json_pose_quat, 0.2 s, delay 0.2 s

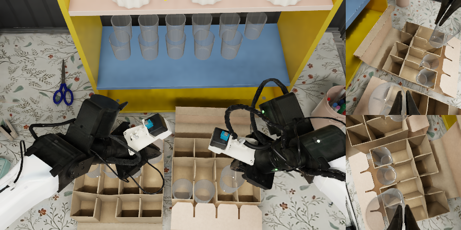R 237 -148 166, 14 46 -88, 95 -32 -1, 5. L 268 30 172, 21 -71 -68, -95 -31 3, 5. Camera 2 -8 869, 46 0 -89, -1 -100 0
{"right": {"position": [0.237, -0.148, 0.166], "rotation": [0.148, -0.788, -0.564, -0.196], "gripper": 0.005}, "left": {"position": [0.268, 0.030, 0.172], "rotation": [0.246, 0.743, -0.535, 0.318], "gripper": 0.005}}

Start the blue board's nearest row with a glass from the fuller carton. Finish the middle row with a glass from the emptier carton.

{"right": {"position": [0.298, -0.247, 0.189], "rotation": [0.093, -0.903, -0.346, -0.238], "gripper": 0.000}, "left": {"position": [0.351, -0.030, 0.257], "rotation": [0.163, 0.839, -0.322, 0.407], "gripper": 0.000}}
